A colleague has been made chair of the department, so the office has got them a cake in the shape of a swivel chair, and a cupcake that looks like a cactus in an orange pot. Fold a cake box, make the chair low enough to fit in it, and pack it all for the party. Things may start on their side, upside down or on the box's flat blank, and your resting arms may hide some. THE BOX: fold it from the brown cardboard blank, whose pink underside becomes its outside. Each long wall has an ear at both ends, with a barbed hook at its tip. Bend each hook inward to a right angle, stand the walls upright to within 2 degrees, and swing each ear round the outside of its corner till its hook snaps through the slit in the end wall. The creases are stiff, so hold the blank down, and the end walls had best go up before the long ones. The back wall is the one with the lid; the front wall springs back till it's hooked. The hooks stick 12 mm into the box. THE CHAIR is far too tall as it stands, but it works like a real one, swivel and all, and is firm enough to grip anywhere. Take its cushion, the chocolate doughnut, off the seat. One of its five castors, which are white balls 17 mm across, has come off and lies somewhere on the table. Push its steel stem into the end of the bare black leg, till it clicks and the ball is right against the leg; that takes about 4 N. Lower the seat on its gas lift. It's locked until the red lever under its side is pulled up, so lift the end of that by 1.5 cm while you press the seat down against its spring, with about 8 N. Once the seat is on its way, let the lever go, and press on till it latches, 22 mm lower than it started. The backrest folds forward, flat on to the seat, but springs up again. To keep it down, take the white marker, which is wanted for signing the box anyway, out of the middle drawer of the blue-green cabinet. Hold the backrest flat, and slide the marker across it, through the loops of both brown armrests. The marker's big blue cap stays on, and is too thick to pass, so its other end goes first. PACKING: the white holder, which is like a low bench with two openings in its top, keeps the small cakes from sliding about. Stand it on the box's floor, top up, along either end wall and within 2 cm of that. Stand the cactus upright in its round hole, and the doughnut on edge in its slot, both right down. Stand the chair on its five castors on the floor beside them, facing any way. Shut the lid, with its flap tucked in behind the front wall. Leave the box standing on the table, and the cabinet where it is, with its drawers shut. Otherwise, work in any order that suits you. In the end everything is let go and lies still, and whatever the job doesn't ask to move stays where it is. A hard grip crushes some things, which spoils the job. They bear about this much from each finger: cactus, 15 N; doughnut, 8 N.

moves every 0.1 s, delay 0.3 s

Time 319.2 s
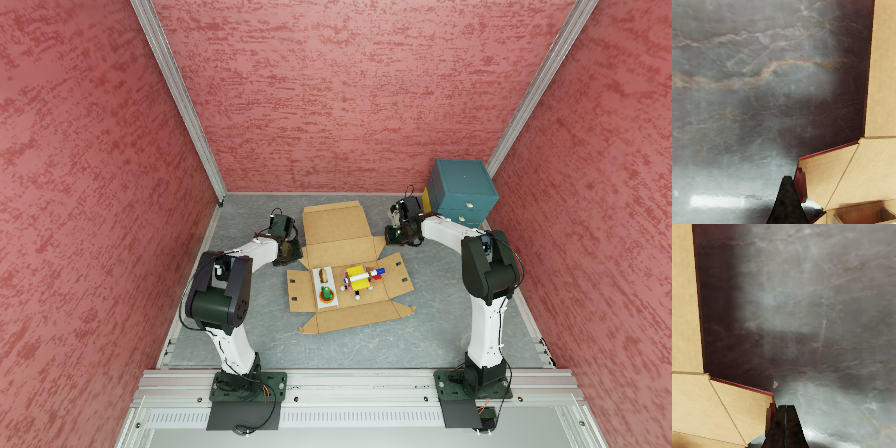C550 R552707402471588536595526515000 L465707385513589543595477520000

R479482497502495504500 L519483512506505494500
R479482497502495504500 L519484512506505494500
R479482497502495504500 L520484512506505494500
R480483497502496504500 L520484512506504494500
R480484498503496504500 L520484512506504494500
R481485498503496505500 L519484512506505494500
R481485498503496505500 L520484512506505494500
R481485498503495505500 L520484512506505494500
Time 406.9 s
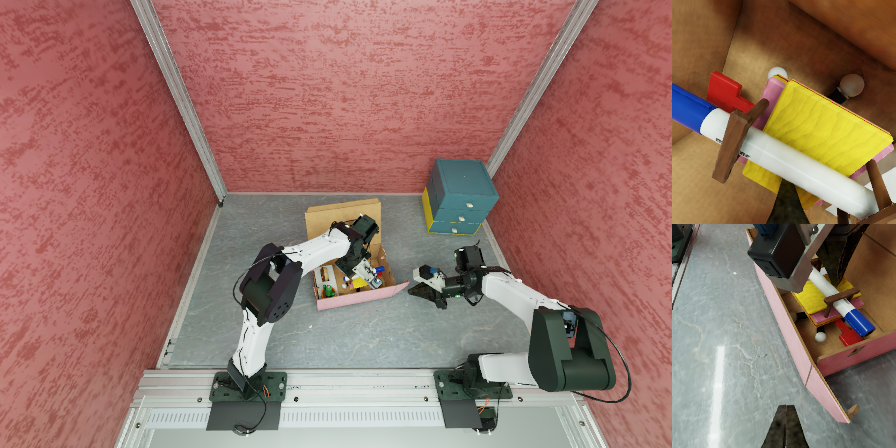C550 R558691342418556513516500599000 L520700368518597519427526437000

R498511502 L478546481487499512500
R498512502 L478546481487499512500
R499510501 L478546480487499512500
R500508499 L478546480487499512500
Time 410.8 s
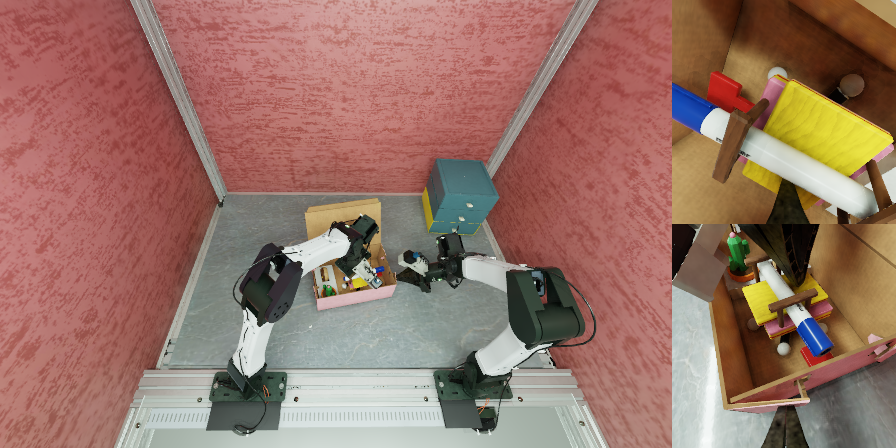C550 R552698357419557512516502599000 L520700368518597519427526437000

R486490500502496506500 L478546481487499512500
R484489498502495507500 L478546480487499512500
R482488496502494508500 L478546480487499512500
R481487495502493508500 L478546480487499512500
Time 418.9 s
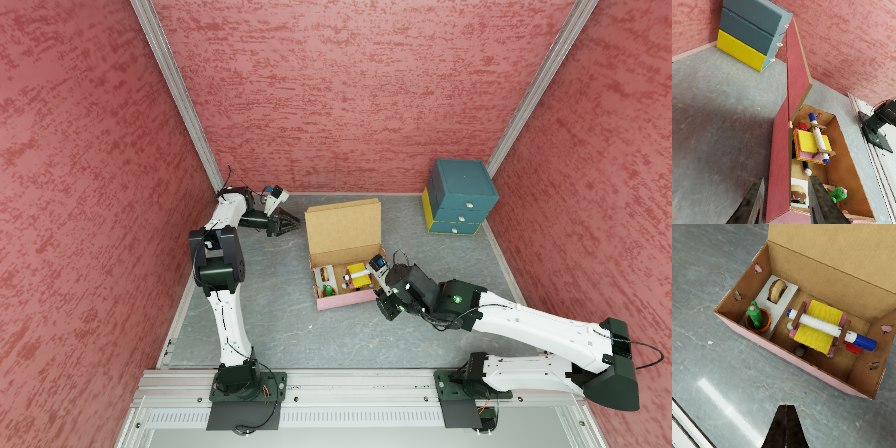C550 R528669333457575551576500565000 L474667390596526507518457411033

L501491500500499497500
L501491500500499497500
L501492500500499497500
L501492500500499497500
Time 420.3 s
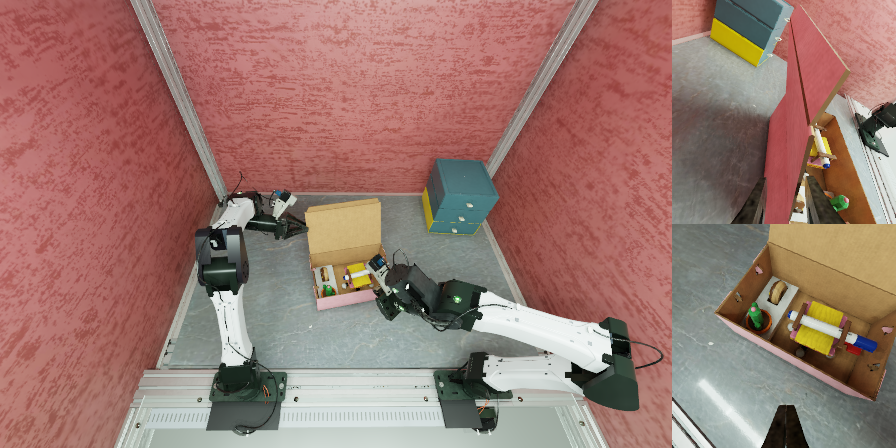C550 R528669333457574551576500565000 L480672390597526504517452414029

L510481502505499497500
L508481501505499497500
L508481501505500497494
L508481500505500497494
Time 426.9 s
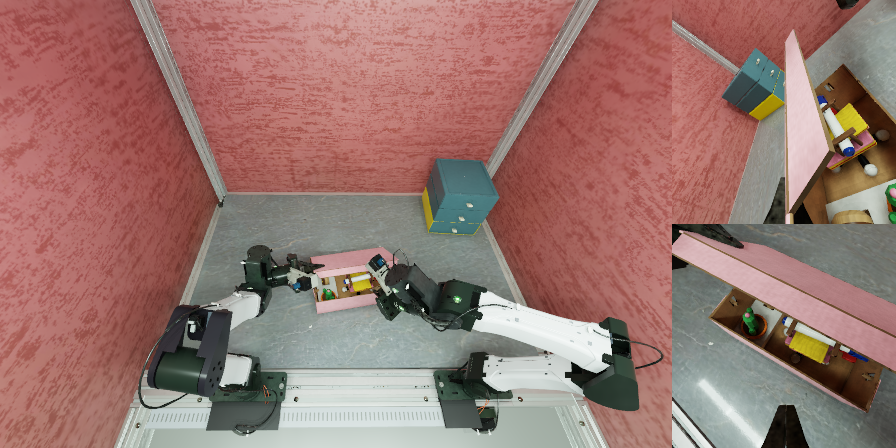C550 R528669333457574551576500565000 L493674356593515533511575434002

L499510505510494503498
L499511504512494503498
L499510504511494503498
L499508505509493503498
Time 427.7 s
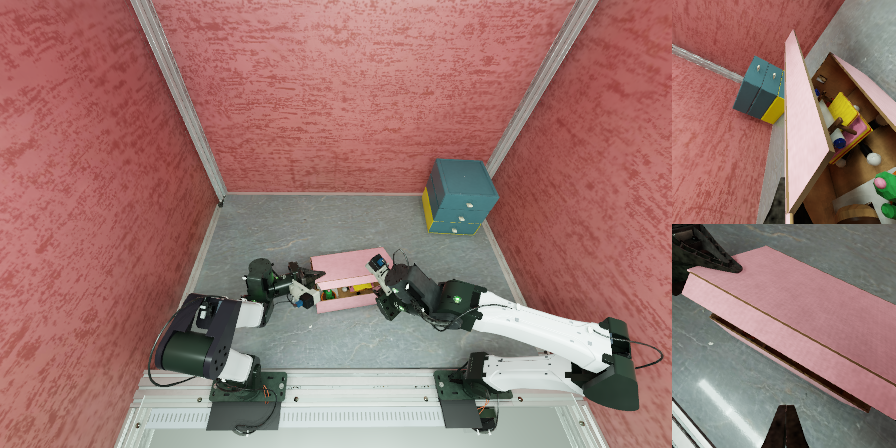C550 R528669333457574551576500565000 L494679353593511535508588452002

L498502509501494501498
L497502509501494501498
L498502508501494501498
L498502508501494501498
L498502508501494501498
L498502509501494501498
L497502509501494501498
L497502508501494501498
L497502508501494501498
L497502508501494501498
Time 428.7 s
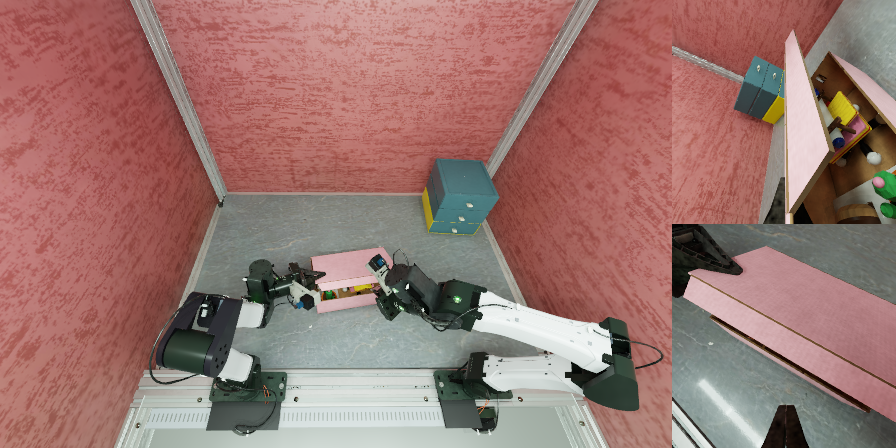C550 R528669333457574551576500565000 L494680352593511535508588454002

L497502508501494501498
L497502508501494501498
L497502508501494501498
L497502508501494501498
L497502508501494501498
L496501508500495501498
L496501508500495501498
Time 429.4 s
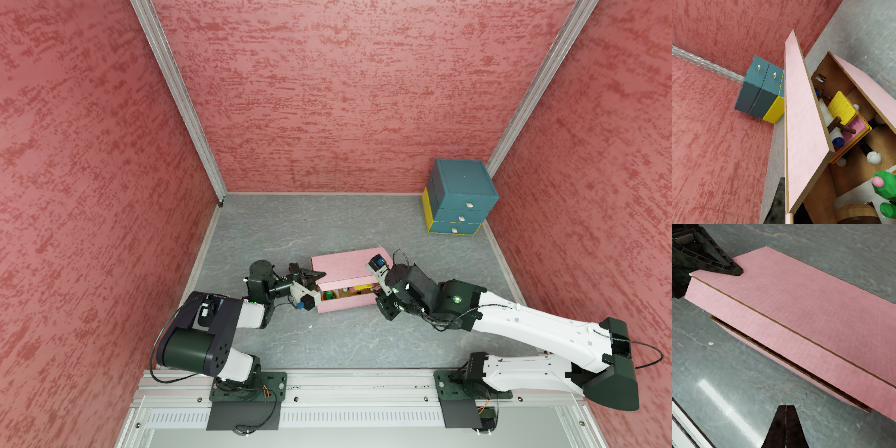C550 R528669333457574551576500565000 L495680352593510536508589454002

L496501508500495501498
L496501507500496501498
L496501507500496501498
L496501507500495501498
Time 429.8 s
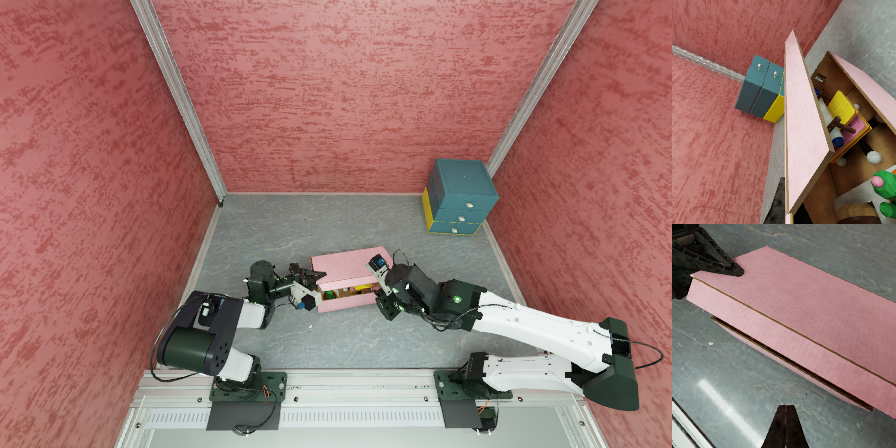C550 R528669333457574551576500565000 L495680353592510537508589455002

R496500508 L496501507500496501498
R492500515500501500500 L496501507500496501498
R492499514 L496501507500496501498
R490497515 L497501507500496501498
R490495513 L496501507500496501498
R489495514501499503500 L496501507500496501498
R490497510 L496501507500496501498
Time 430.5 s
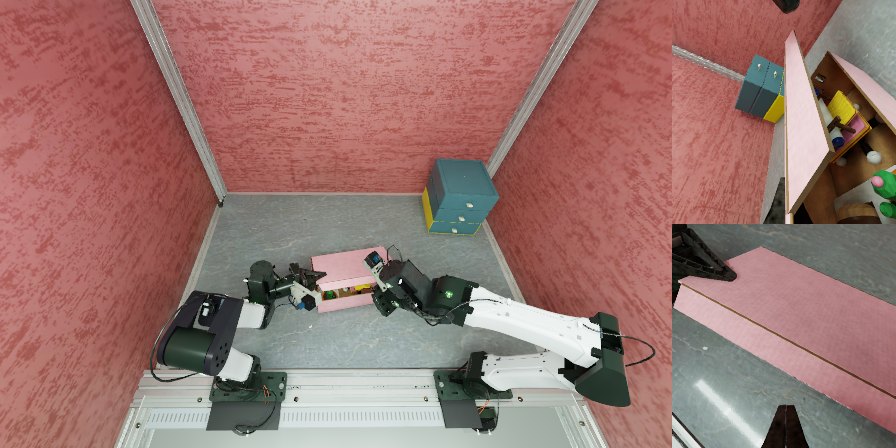C550 R527670336459575551577499564000 L495680353592510537508589455002

R492498508 L497501507500496501498
R492498508 L496501507500496501498
R493497508 L497501507500496501498
R494498506 L497501507500496501498
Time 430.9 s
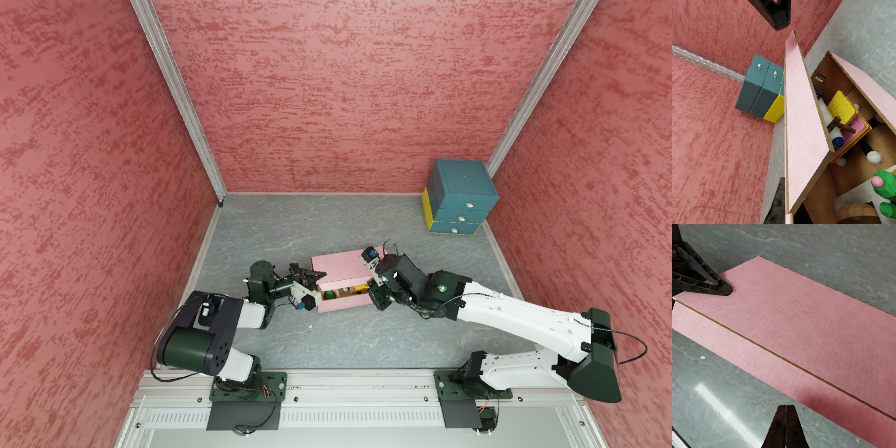C550 R524670339459575552578499563000 L495680353592510537508589455002

R495499504 L497501507500496501498
R496501503 L497501507500496501498
R496503503 L497501507500496501498
R497504502 L497501506500496501498
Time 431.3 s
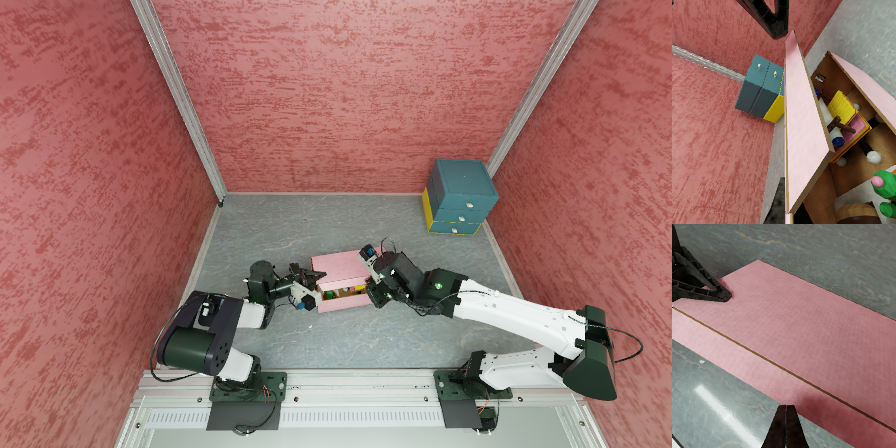C550 R523670341459575552578499563000 L495680353592510537508589455002

R498506502 L497501506500496501498
R499507501 L497501506500496501498
R500507500 L497501506500496501498
R501508500 L497501506500496501498
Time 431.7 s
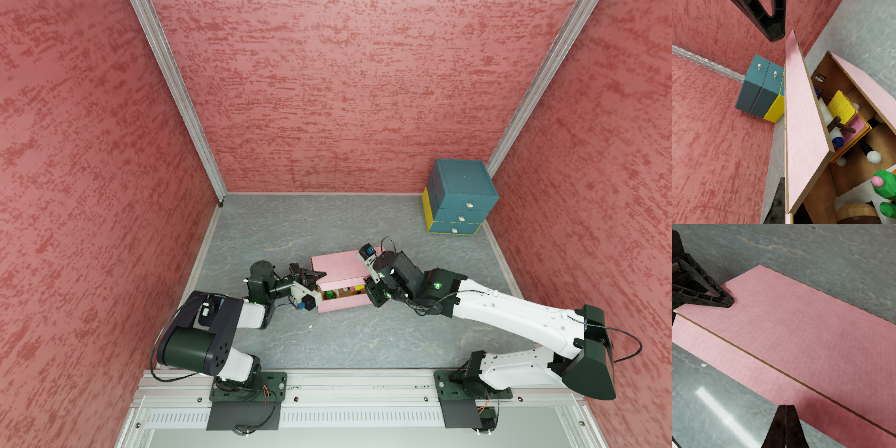C550 R522670341457574553577500563000 L495680353592510537508589455002

R501508500 L497501506500497501498
R501508500 L497501505500497501498
R501508500 L497501505
R501508500 L497501505
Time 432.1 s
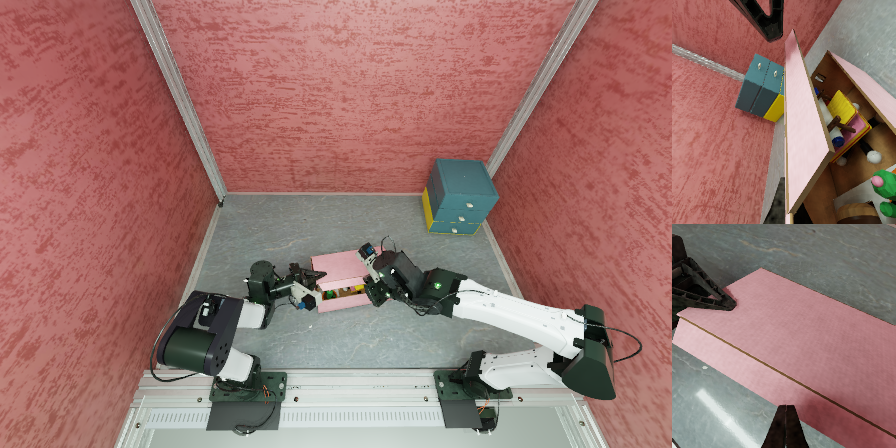C550 R522669341457573553577500563000 L495680353592510537508589455002

R502508500 L497501505
R502508499 L497501504
R501505499 L498501504
R500503499 L498501504
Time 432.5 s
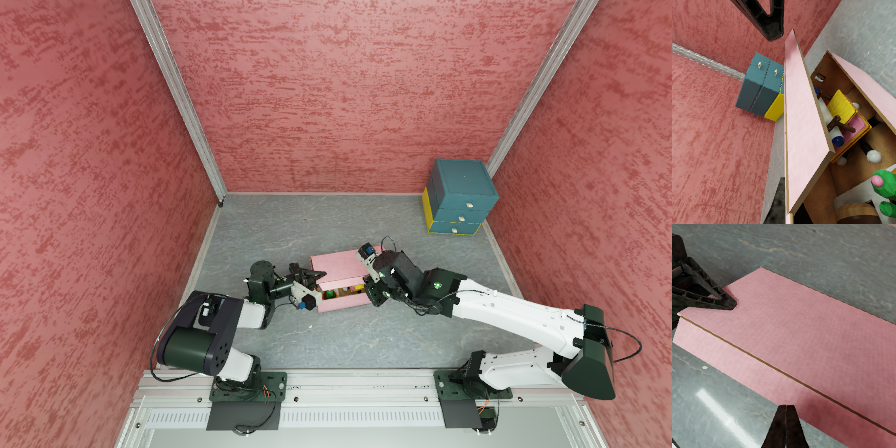C550 R522669342457573553577500563000 L495680353592511538508589455002

R500502499 L497501504
R500502499 L497501504
R500502499 L498501504
R500502499 L498501504
R500502499 L497501504
L497501504
L498501504
L498501504
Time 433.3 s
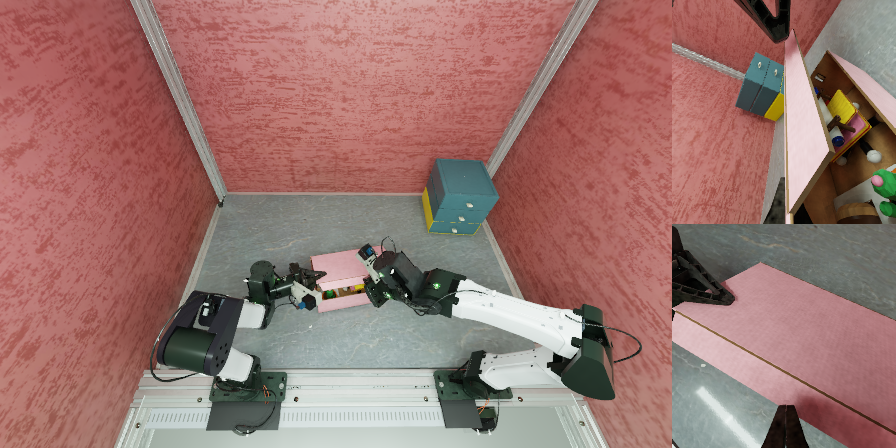C550 R522671341457574552577500564000 L495680353592511538508589455002

L498501504
L498501504
L498501504
L498501504
L498501504
L498500504
L498500503
L498501502
hold
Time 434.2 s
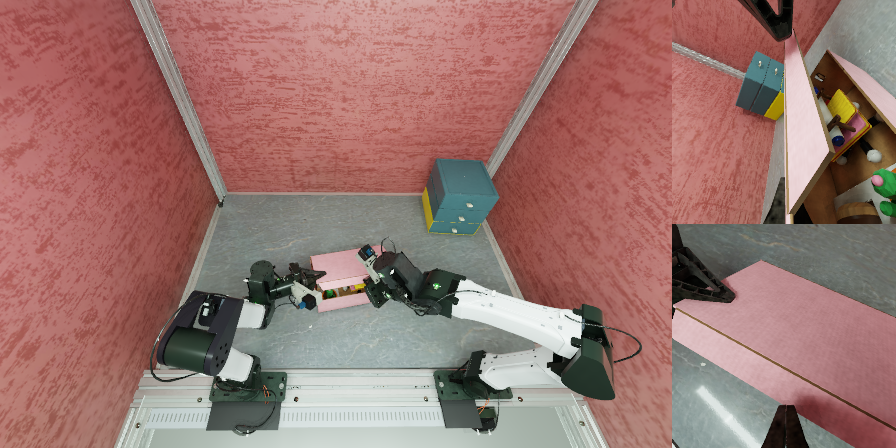C550 R522671341457574552577500564000 L495680353592511539508589456002

hold
R500501502
R500501503
R500502504
R500503505500499499500
R500503505
R500503505500498500500
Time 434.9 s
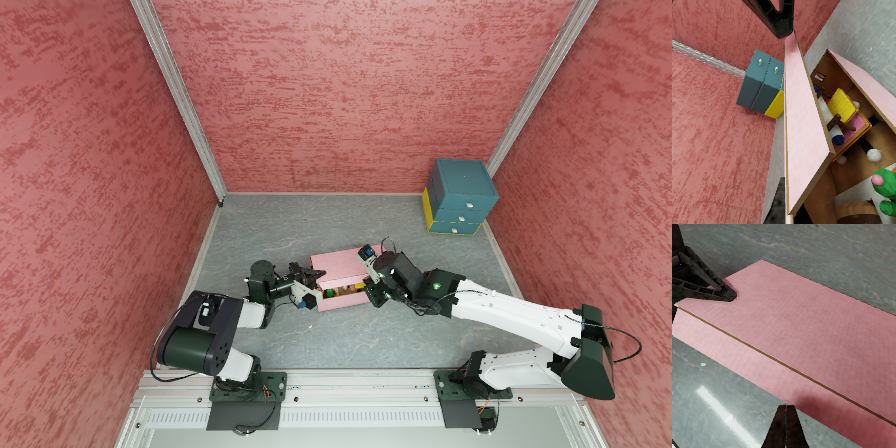C550 R522671341456574551577500564000 L494680354591511539508589456002

R500504504
R501506503500499499500
R501508501
R501509501499500498500
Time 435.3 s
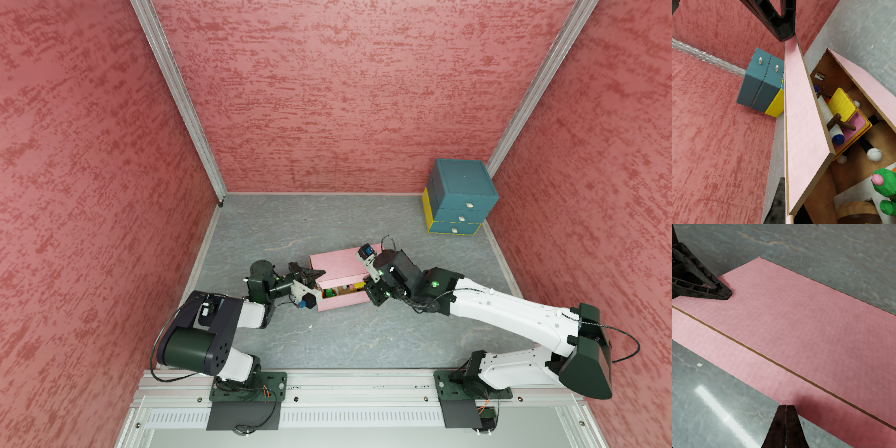C550 R522672343456574551576500565000 L494680354591511540508589456002

R502509501
R502508501
R503510501499500498500
R504511501498500497500
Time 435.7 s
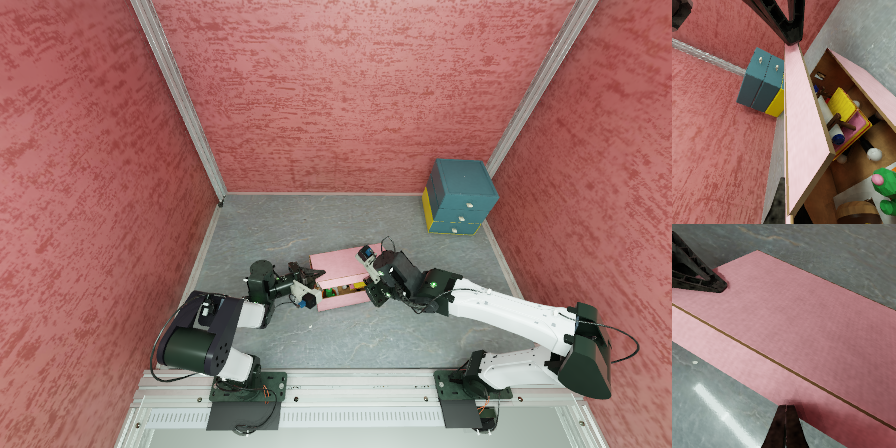C550 R523675343457575550575499566000 L494680354591511540508589456002

R504509501498501497500
R504508501
R504506501
R504506501
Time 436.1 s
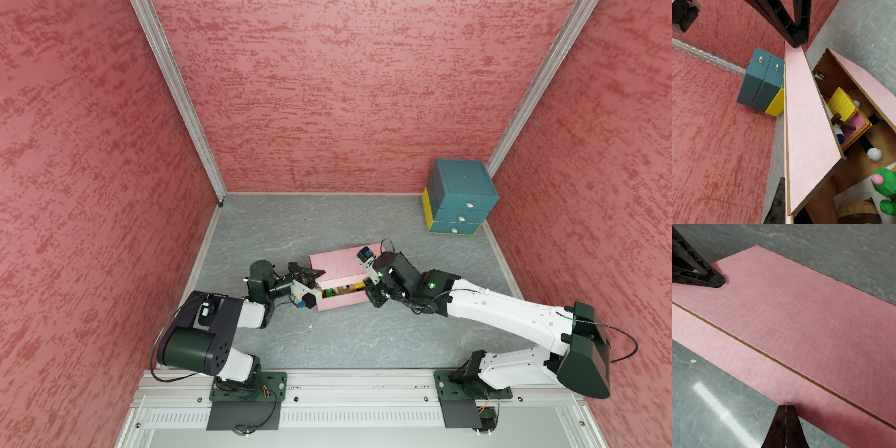C550 R523676343457575550575499566000 L494680354591511540508589456002

R504506501
R504506501
R504506501
R504506501
R504505500
R503504500
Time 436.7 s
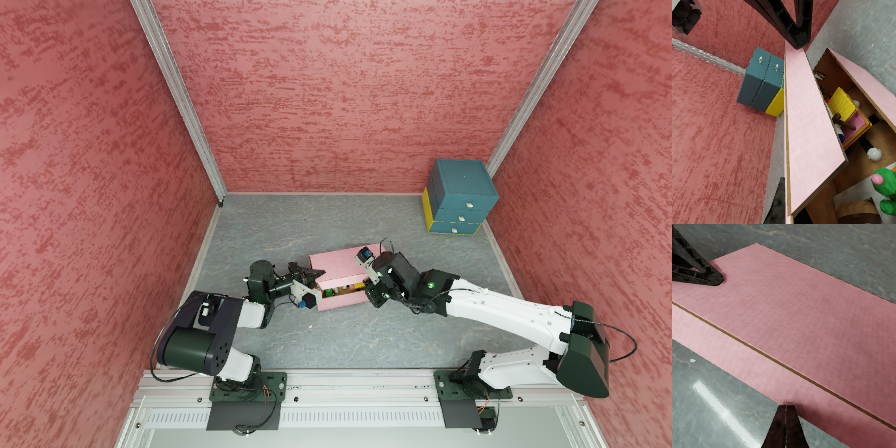C550 R523677343457576550575499566000 L494680354591511540508589456002

R503502500
R503502500
R503502500
R503502500
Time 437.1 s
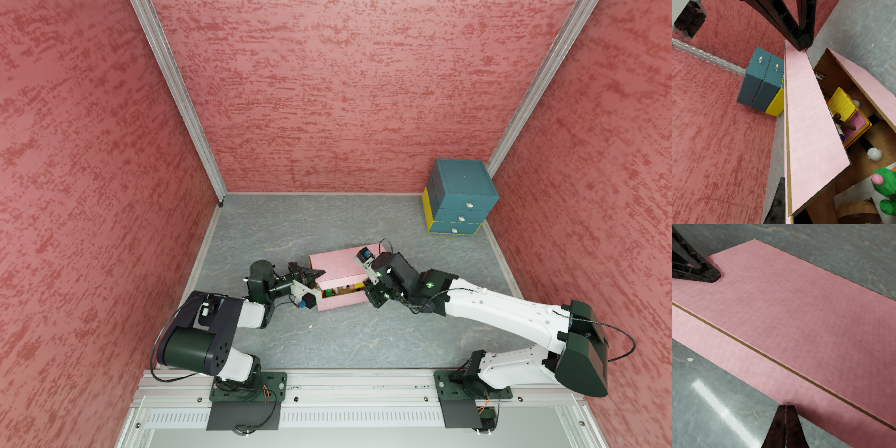C550 R523678343458576549575499566000 L494680354591511540508589456002

R503502500
R503502500
R503502500
R503502500
R503502500
R502501500
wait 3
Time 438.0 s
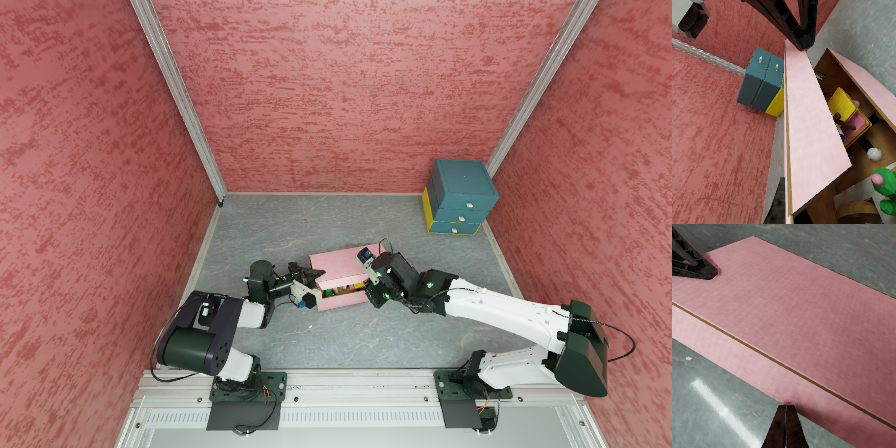C550 R524678343459577549575499566000 L494680354591511540508589456002

hold
R500497501501500501500
R499496501502499503500
R499495501502499503500
R498493502503498504500
R495489504504498505500
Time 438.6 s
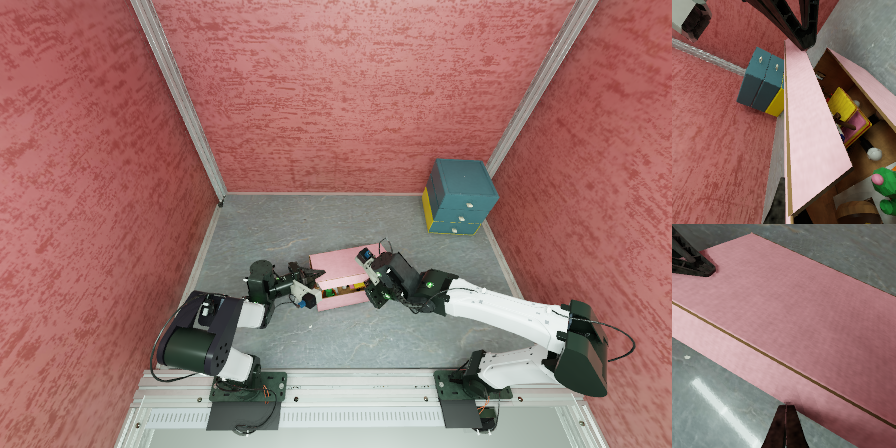C550 R524678343459577549575499566000 L494680354591511540508589456002

R493487505504498506500
R491487506504498506500
R490487507504498506500
R490488508504498506500
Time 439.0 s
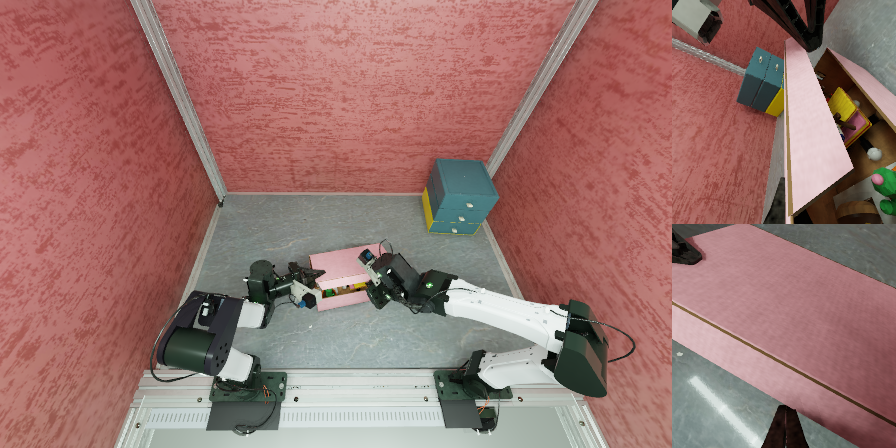C550 R525680343461578548576498565000 L494680354591511540508589456002

R489489510505498506500
R489490511505499506500
R488490512505499506500
R488489512505499506500
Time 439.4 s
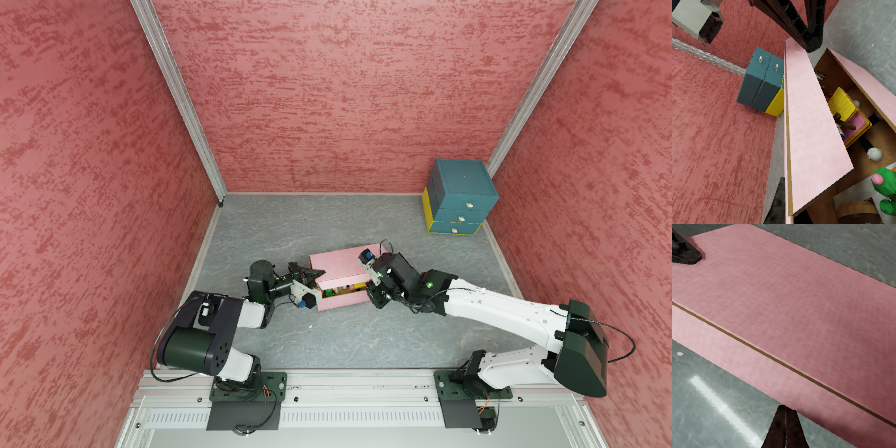C550 R525681343460578548576498565000 L494680355591511540508589456002

R488488512506499507500
R488487511506499507500
R488486511506499507500
R488486511505499507500
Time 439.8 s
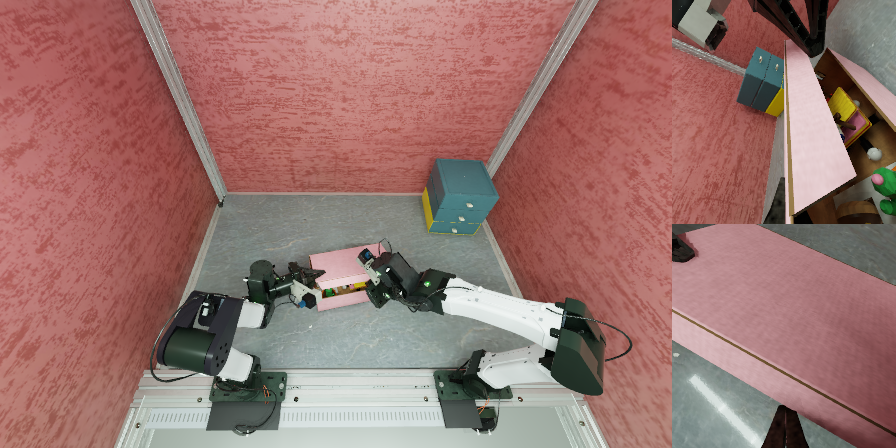C550 R525682344461579548576498565000 L494680355591511540508589456002

R488487512506499507500
R488486511506499507500
R488485510506499506500
R489485509506498506500
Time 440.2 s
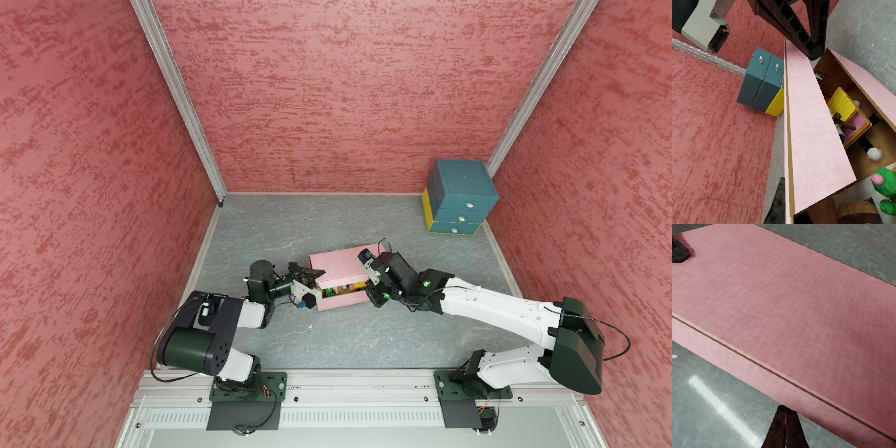C550 R525682345461579548576498565000 L494680355591511540508589456002

R488485509506498506500
R489484509505499506500
R489484509505499507500
R489484509505499507500
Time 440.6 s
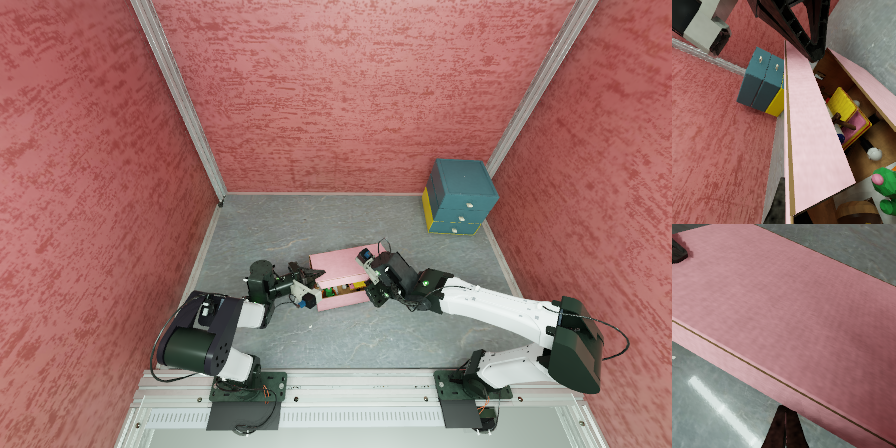C550 R525683345461578548576498565000 L494680355591511540508589456002

R489484509505499507500
R489484509506499507500
R489484509506499507500
R489484509506499506500
R489484509506499506500
R489484509506499507500
R489484509505499507500
R489484509505499507500
R489484509506499506500
R489484509506499506500
R489484509506499506500
R489484509506499506500
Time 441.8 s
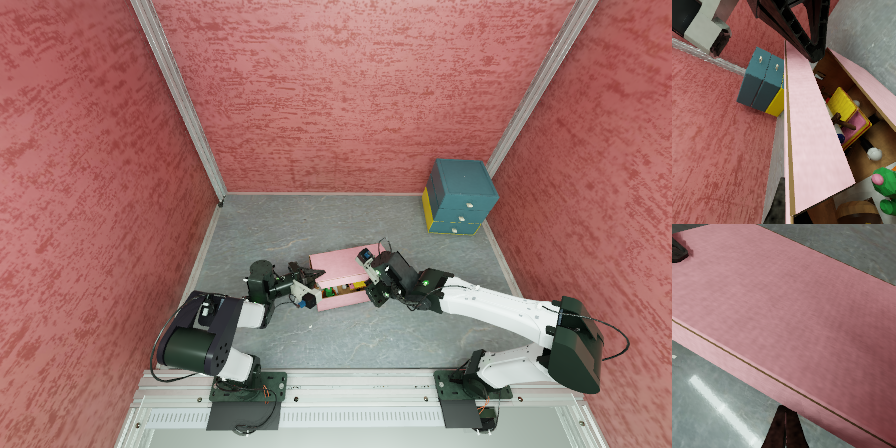C550 R525683345460579548576498565000 L494680355591511540508589456002

R489484509506500506500
R489484509506500506500
R489485509506500506500
R489485508505500506500
R489485508505500506500
R489484508505500506500
R489484508505500506500
R491487504505499506500
R494490500505498506500
R495490496505498506500
R497490492504498506500
R498486489503498505500
R498484487502499504500
R497486488501499503500
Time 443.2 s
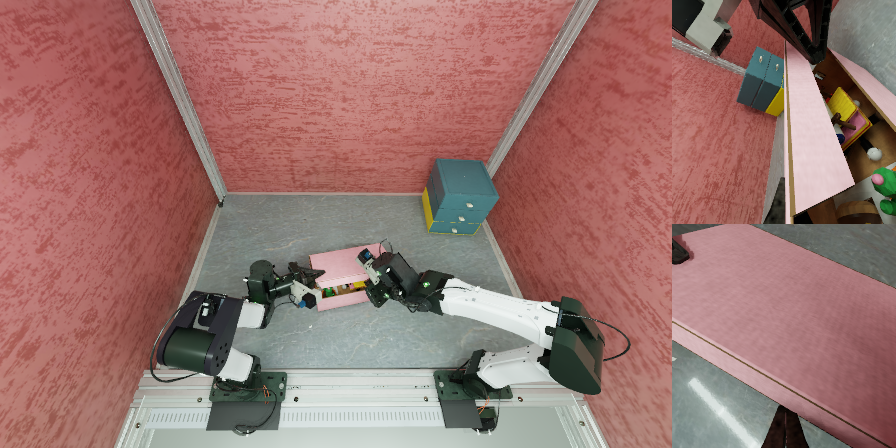C550 R525683346459577549575498566000 L494680355591511540508589456002

R498488489
R499490492
R499489493
R498487494
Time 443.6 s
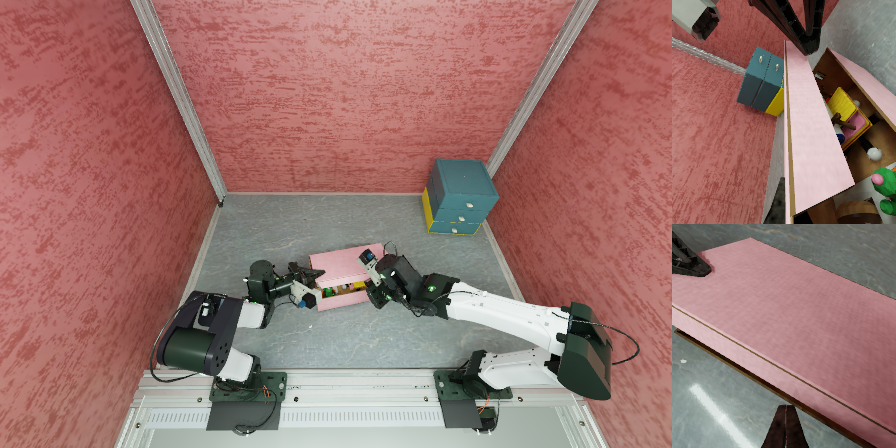C550 R524680344456574551575499566000 L494680355591511540508589456002

R496485495
R496485496
R497486497
R497489497
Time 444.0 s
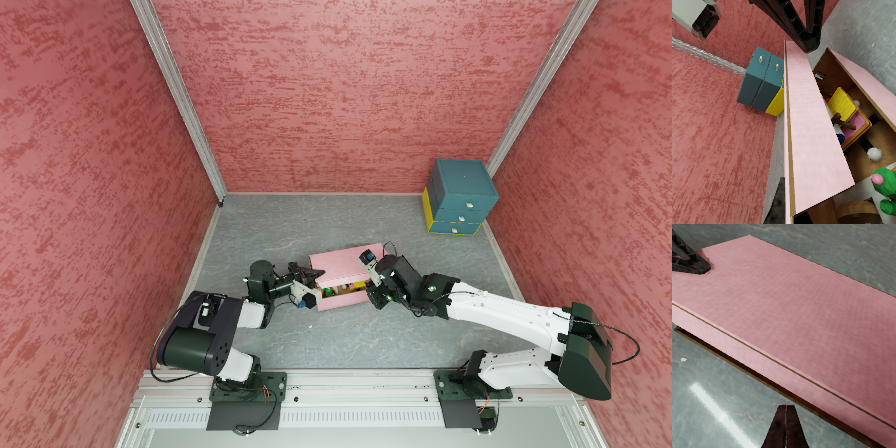C550 R525680344457575551575499566000 L494680355591511540508589456002

R498491497
R498493498
R498493498
R497493497
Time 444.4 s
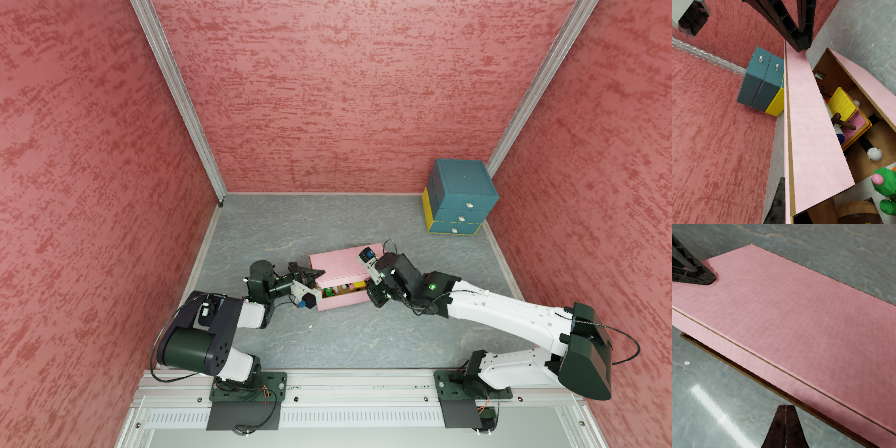C550 R524678344456574551575499566000 L494680355591511540508589456002

R497494497
R497494497
R498495497
R498495497
R497495496
R497495496
R497495496
R497495496
R497495496
R498496497
R499498497
R499499497
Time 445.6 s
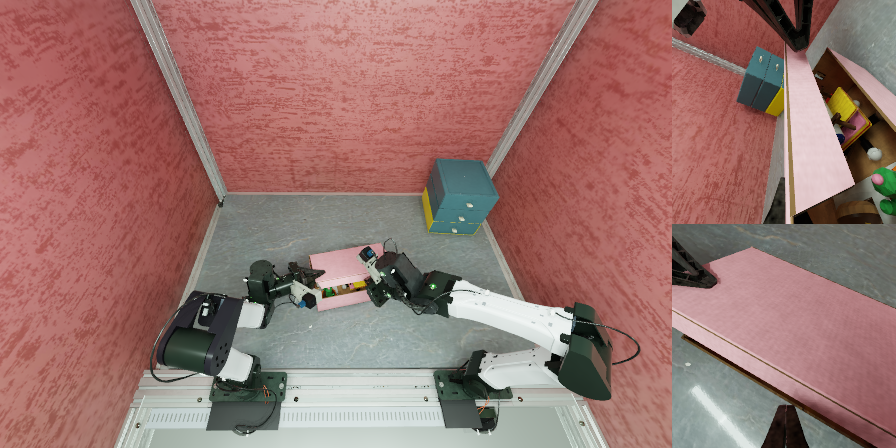C550 R524677344456574551575499566000 L494680355591511540508589456002

R499499497
R499499498
R499499498
R499499498
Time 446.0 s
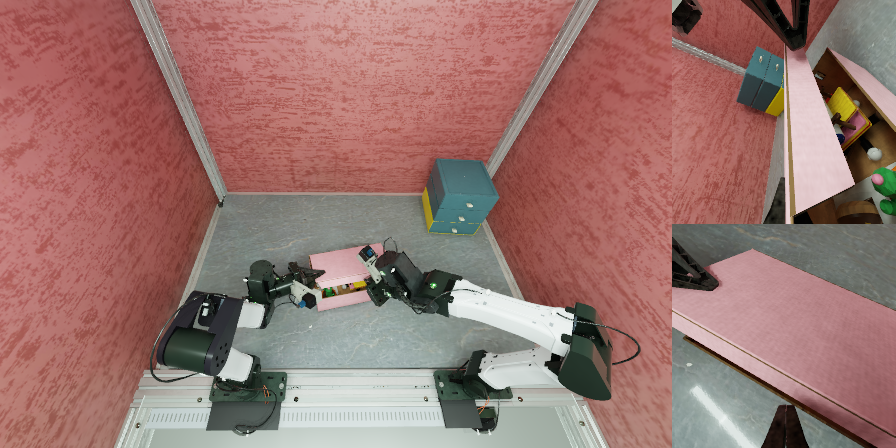C550 R524676344456574551575499566000 L494680355591511540508589456002

R498499497
R498499497
R499499498
R499499498
R499499498
R499499498
R499499498
R499499498
R499499500
R498500502
R498501504
R498502506
R497503507
R497503508
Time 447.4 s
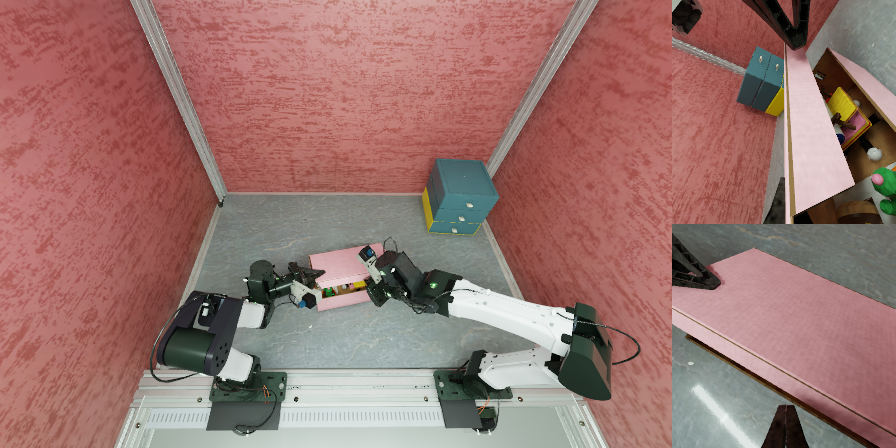C550 R523676344456574551575500566000 L494680355591511540508589456002

R497501508502500500500
R497500508
R497499509503501501500
R497499509503501501500
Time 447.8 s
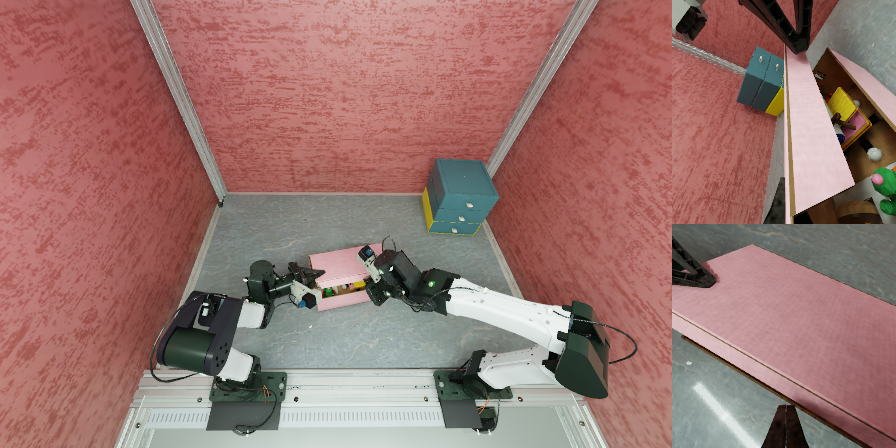C550 R523678345456575550575500566000 L494680355591511540508589456002

R497499509503501501500
R497499510503501501500
R498499510503501501500
R498499509503501501500
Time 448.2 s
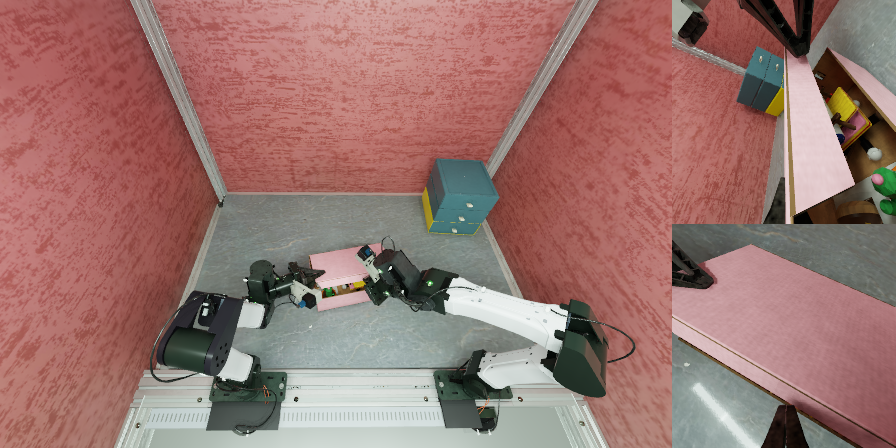C550 R523678345457575550575500566000 L494680355591511540508589456002

R497499508503501502500
R497499508503501502500
R497499508503501501500
R498501508
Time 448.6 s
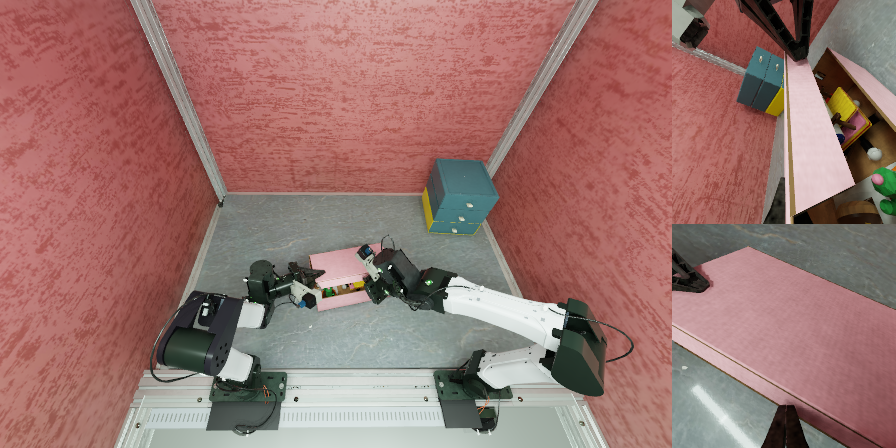C550 R523678346457575550576500566000 L494680355591511540508589456002

R499501507
R499500507
R499500507
R499500507
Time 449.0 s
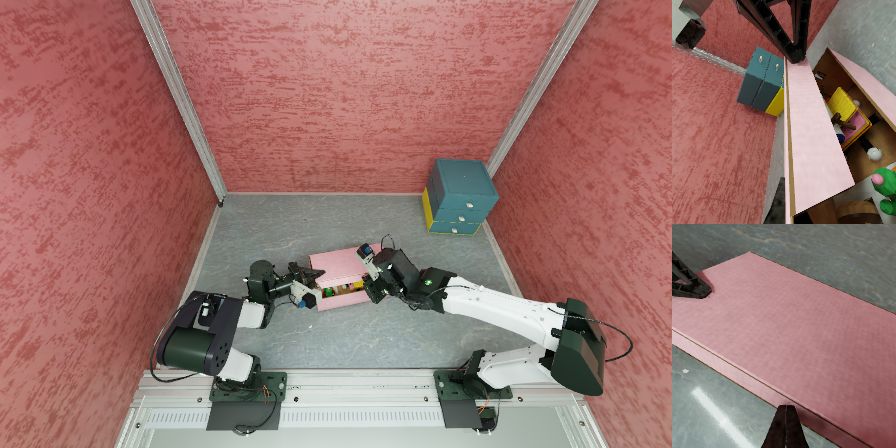C550 R522678347456574551576500566000 L494680355591511540508589456002

R499500507
R499500507
R499500507
R499500506
R499500506
R500499504
R500499504
R501498504
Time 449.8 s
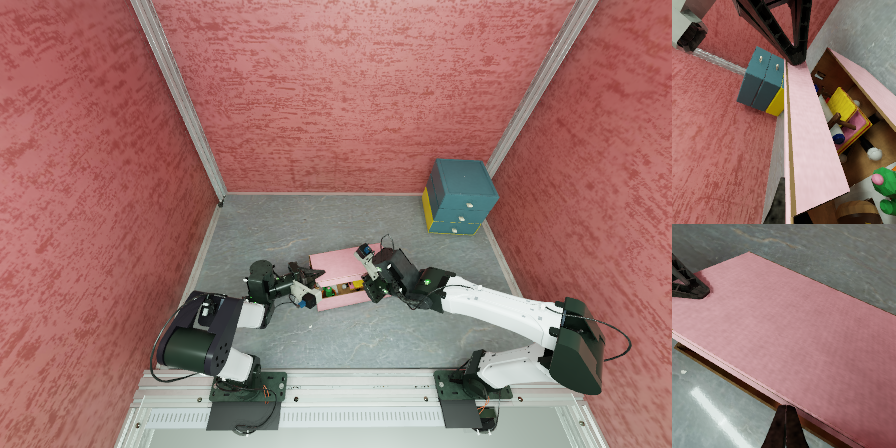C550 R522678347456574551575499566000 L494680355591511541509589456002

R501498503
R500498498501500501500 L500499500500500500514
R500497492 L501500500500500500507
R500496487500499500500 L500499500500500500510
R501496483 L500496501
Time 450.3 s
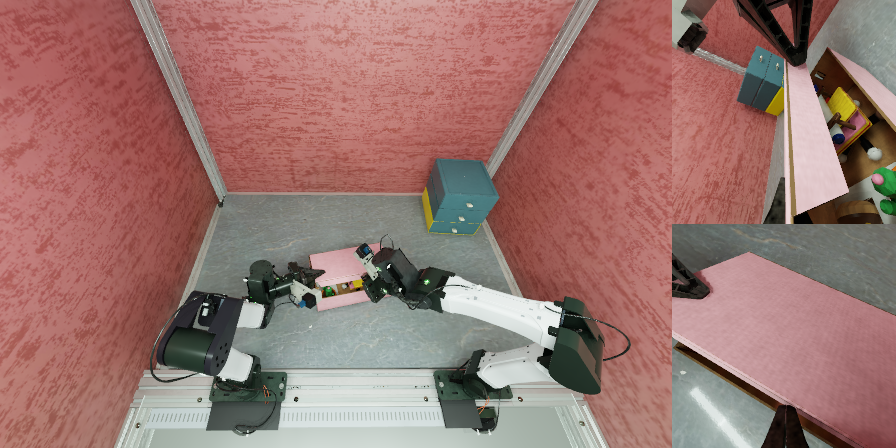C550 R522678348456574551575499566000 L494680355591511541509589456003

R502491481498499500500 L500496501501500499511
R504487479 L501495501501500499508
R507479482 L490492496
R507471484 L478489492504499499500
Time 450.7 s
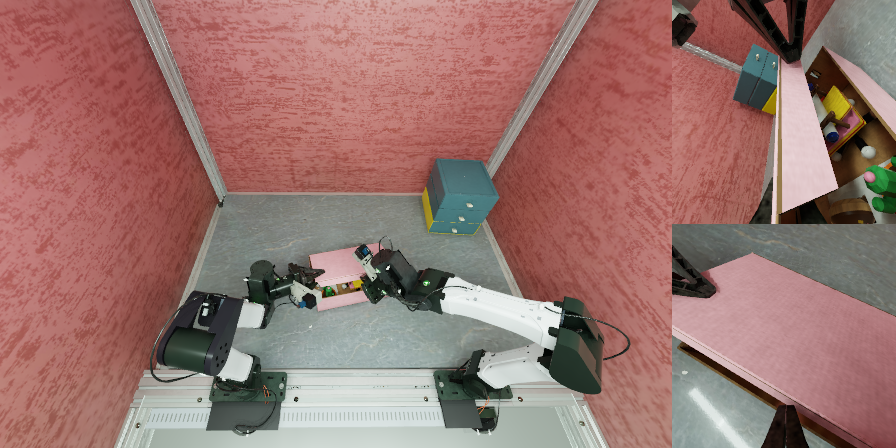C550 R521678346455573552575499567000 L494682354590513541508589454016

R506473495 L470488486504499499500
R506481502 L471485482505501498500
R507493501497501498500 L484485485506504498500
R506503504496500496500 L487486485505506499500
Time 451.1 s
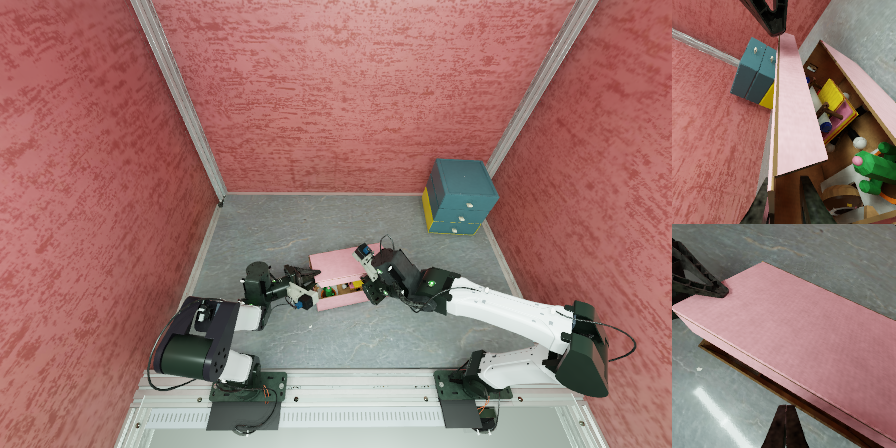C550 R520671344454572552574500567000 L489683353589515544509587452022

R503508505496498496500 L488487486505506499500
R501508507496498497500 L486486486506505499500
R500505503497497498500 L491487488506505499500
R498501501498497499500 L498489490505506499500
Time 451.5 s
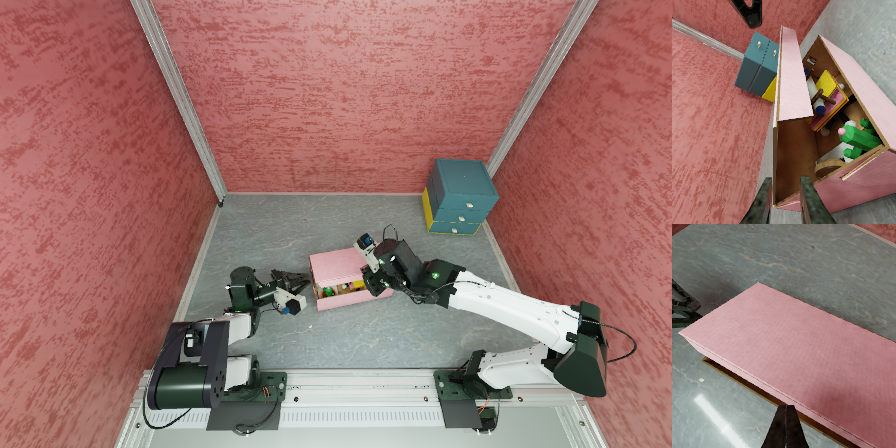C550 R520667348455571553576500565000 L481682350588515545510587452022

R497500501498497500500 L502490493505505499500
R497499502498497500500 L502489496506504499500
R497500502498497500500 L502488498506503499500
R496499502498497500500 L502487498507503500500
